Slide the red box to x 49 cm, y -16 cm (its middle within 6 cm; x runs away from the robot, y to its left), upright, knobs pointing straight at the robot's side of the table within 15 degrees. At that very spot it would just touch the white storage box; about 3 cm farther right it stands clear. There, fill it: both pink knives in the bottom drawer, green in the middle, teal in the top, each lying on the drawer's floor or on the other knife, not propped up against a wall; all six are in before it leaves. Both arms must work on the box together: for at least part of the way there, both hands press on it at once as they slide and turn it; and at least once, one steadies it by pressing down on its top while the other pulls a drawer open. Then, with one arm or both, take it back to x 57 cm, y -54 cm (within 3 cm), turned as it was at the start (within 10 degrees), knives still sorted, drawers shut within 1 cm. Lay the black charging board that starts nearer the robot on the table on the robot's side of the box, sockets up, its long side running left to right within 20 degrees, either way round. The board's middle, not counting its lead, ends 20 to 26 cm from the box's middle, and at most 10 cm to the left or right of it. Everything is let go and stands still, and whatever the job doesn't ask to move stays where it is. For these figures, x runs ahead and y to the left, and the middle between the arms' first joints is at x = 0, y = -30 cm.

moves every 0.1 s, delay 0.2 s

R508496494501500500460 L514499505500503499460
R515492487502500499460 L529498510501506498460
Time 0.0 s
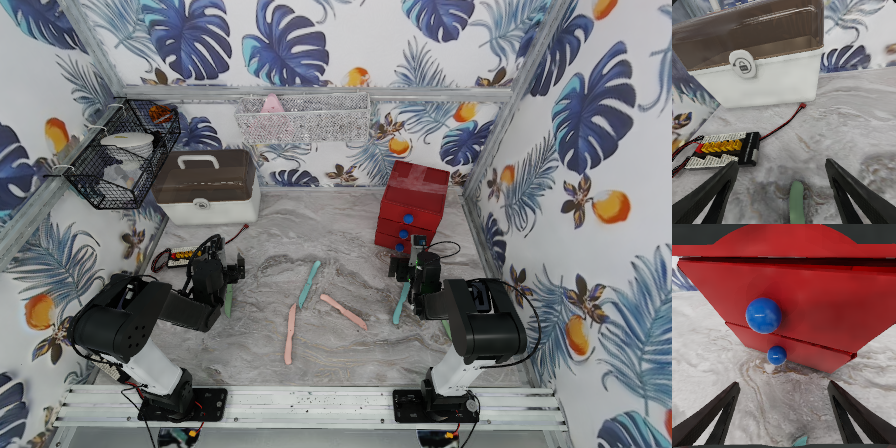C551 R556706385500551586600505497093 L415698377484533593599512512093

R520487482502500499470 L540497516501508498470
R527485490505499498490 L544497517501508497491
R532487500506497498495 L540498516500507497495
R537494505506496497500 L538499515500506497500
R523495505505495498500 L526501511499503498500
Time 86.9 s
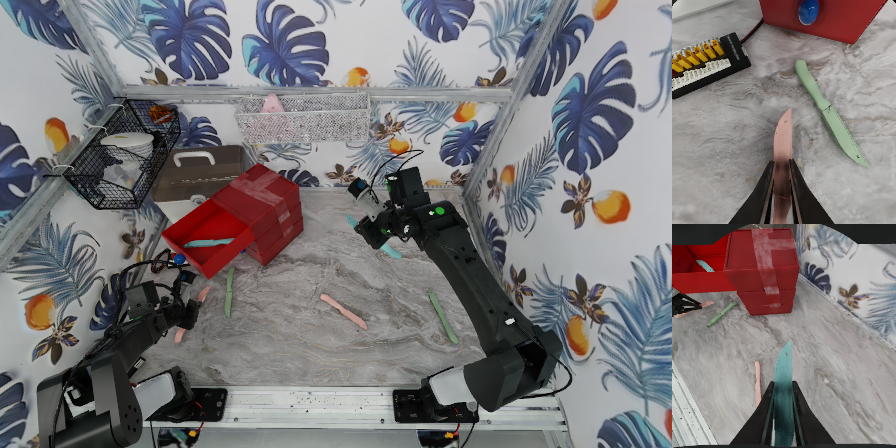C551 R512650366457575551570493571018 L401710343517576563597500474018

R503515495493501497490 L505526476488498498490
R503515495493501497490 L505526476488498498490
R503515495493501497490 L504526476488498498490
R503515495493501497490 L504526476488498498490
R503513496494501497490 L504523478489498499490
R503510497495501498490 L503519481490498499490
R502506498497501499490 L503518482490498499490
R502503499 L502518482491498499490
R501502500 L502518482491498499490
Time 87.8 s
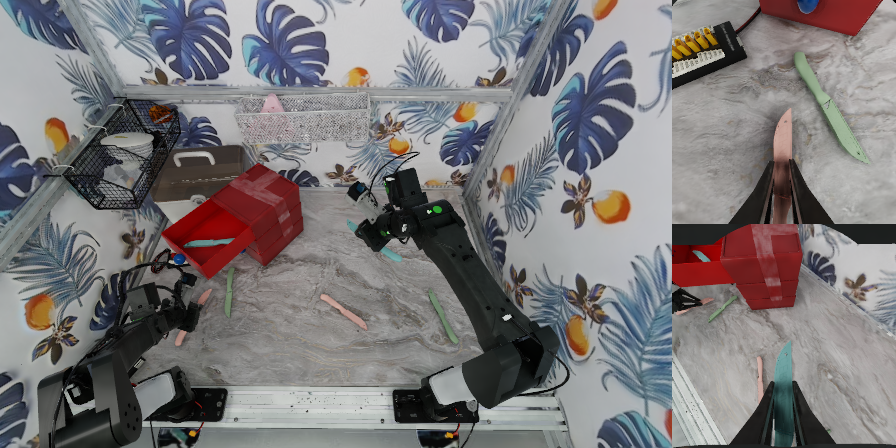C551 R512653364458578547570495571018 L401712342517578561597499475018

L502518482491498499490
L503518482491499499490
L503518482491498499490
L503516484491499499490
L502513486492499499490
L502512487493499499490
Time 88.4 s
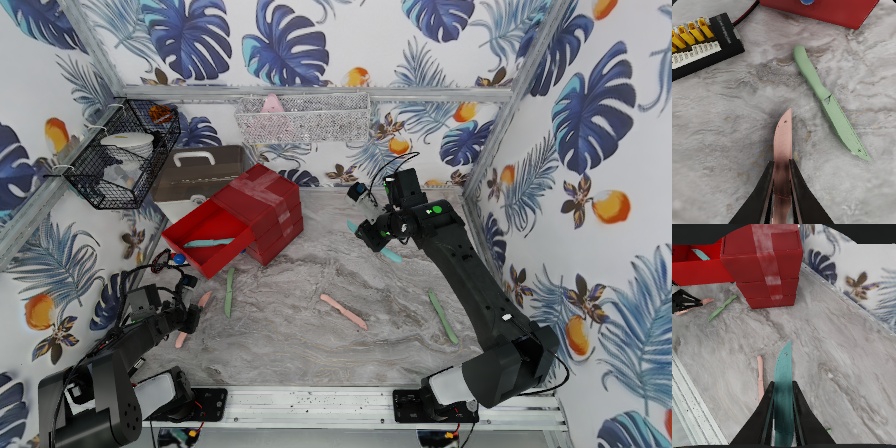C551 R512654364458578546570495571018 L401714341517579559597498475018

L502511488493499499490
L502511488494499499490
L502511489494499499490
L502511489494499499490
L502511489494499499490
L502511489494499499490
L502511489494499499490
L502510489494499499490
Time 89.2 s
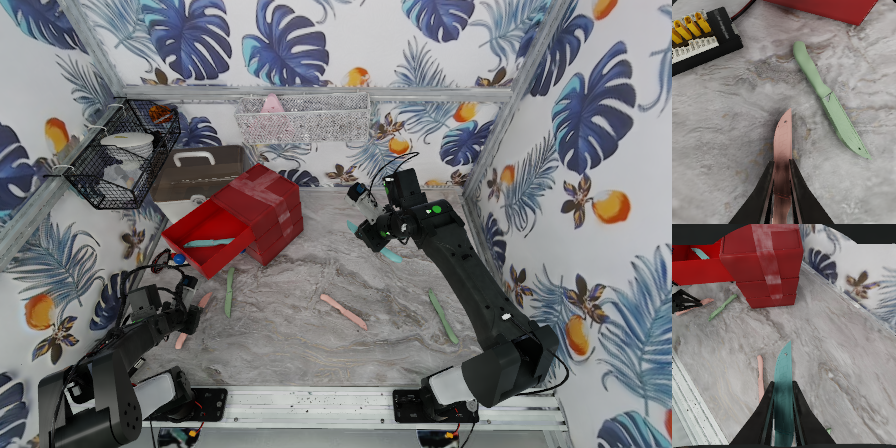C551 R512654364458579546570496571018 L401714340517579558597498475018

L502509490495499499490
L502509490495499499490
L502508491495500499490
L502508491495500499490
L502508491496500499490
L502507492496500500490
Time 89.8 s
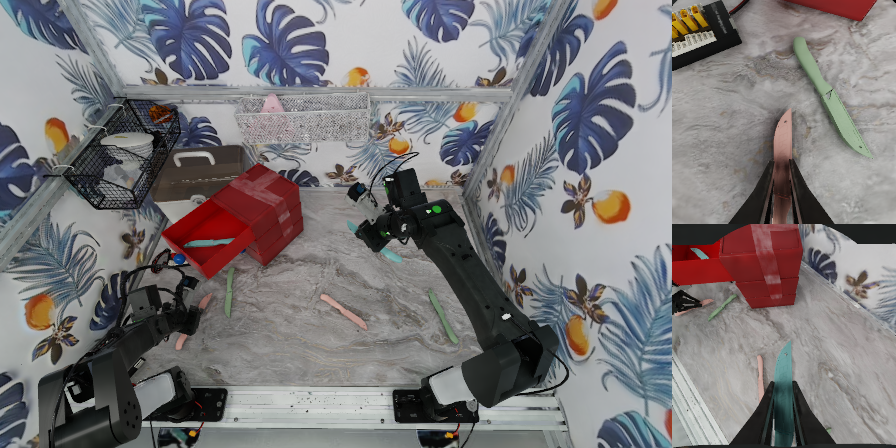C551 R512654364459579546570496571018 L402715340517580557597497476018

L502507492496499500490
L502507492496499500490
L501507492496499499490
L502506492497499499490
L502506492497499499490
L503506492497500499490
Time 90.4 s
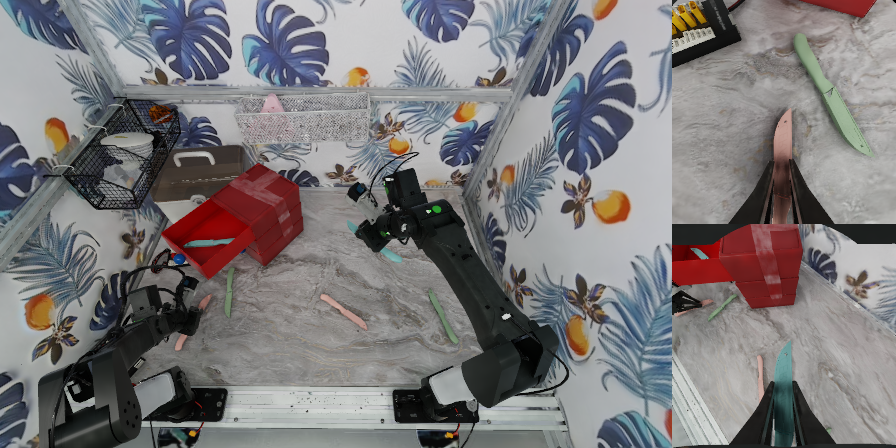C551 R512654364459579546570496571018 L401715339516581557597497476018

L502505493497500499490
L502505494497500499490
L502505494497500499490
L502505494497500499490
L502505494497500499490
L502505494497500499490
L502505494497500499490
L502505494497500499490
L502505494
L502504495
L501503497
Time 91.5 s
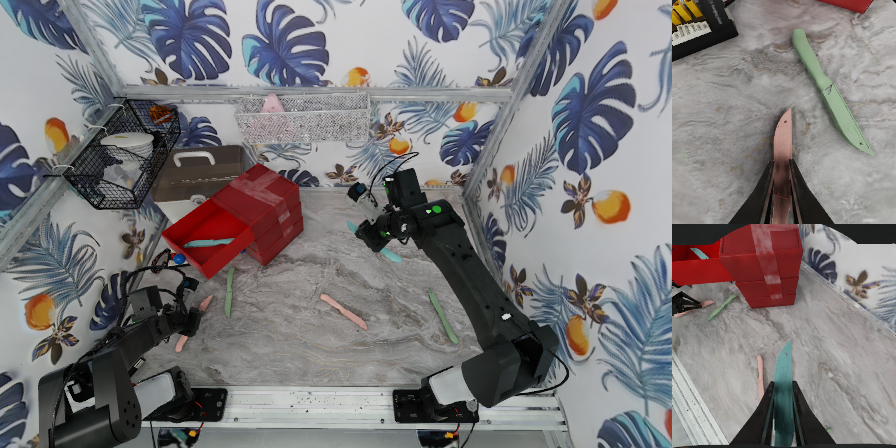C551 R512654364459579546570496571018 L402716338517581556597497476018

L500502498
L500502498
L500501498
L500502498
L500502498
L500502498
L500502498499500500514
L500502498499500500513
L500501498499500500512
hold
